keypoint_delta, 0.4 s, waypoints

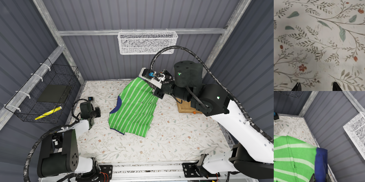R 42 343 347, -68 32 66, 42 -57 71, 11. L -314 731 429, -12 65 75, 99 1 15, 40. Camera 794, -1 77 64, 100 1 0

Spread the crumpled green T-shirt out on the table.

R501495500501487508492500491 L500500500500500500500500500
